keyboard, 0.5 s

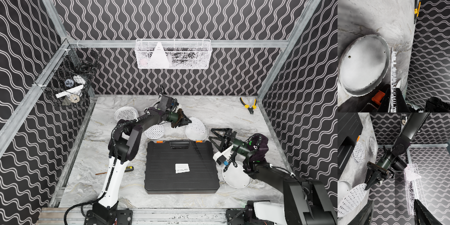R 199 670 423, -87 1 50, 0 -100 1, 61. L 113 779 577, 88 48 6, 48 -88 5, 10. Camera 879, 0 77 64, 100 0 0

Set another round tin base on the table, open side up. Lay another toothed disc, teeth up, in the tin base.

R> a1 r1 s1 L> d3 f30 w2 k1 j4 z16
